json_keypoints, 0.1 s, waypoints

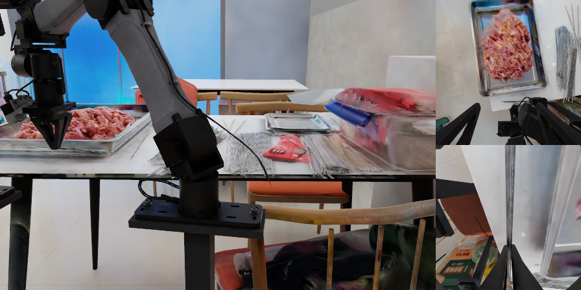R 183 143 55, -1 1 -100, 100 0 -1, 7. L 278 268 305, 47 -2 -88, -2 -100 1, 92. Camera -524 -353 262, 95 17 -26, 18 -98 0
{"right": {"points": [183.9, 142.1, 175.4, 169.4, 143.1, 55.5, 196.6, 143.0, 55.3]}, "left": {"points": [221.0, 271.2, 410.4, 276.4, 212.5, 305.4, 279.2, 324.5, 304.0]}}

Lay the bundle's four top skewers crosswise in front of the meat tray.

{"right": {"points": [188.4, 165.8, 135.7, 178.3, 163.4, 15.8, 198.3, 163.9, 15.7]}, "left": {"points": [220.9, 271.1, 410.5, 276.3, 212.4, 305.5, 279.1, 324.4, 304.1]}}
